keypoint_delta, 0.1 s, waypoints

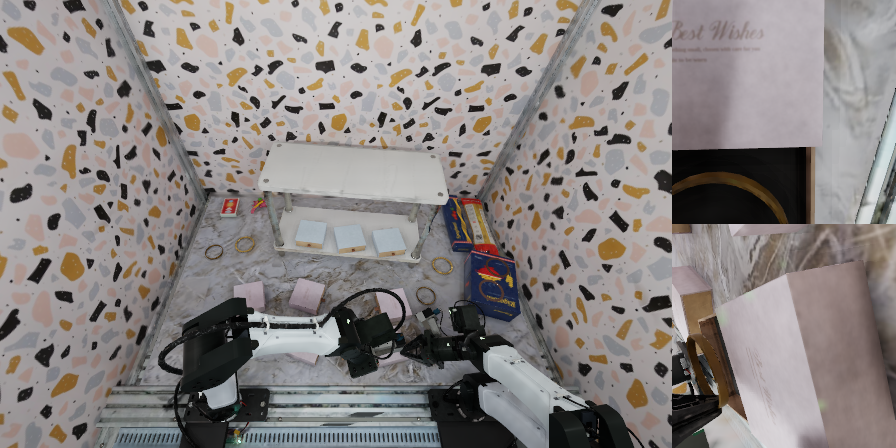R 201 823 240, -82 56 10, 55 82 -12, 2. L 91 815 217, 28 96 5, 24 -3 -97, 4. Camera 870, 1 77 64, 100 -2 0

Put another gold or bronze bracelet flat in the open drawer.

R504513492515523500524526494 L500500501501500504503500495
